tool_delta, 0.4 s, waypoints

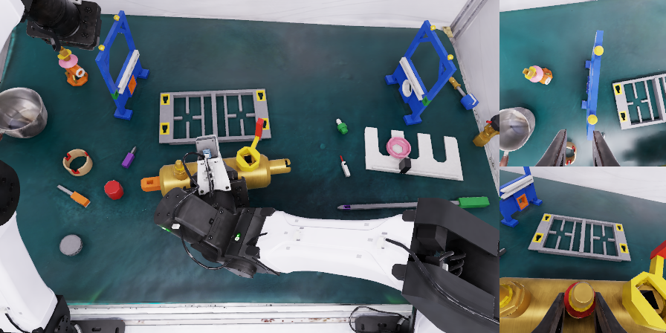R -35 611 296, -10 45 88, 99 -6 15, 29. L -265 499 493, 2 89 46, 99 4 -12, 23. Camera 724, 4 90 44, 100 -5 0

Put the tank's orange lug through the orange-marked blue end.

R500500500500500500471 L522512522494505504499
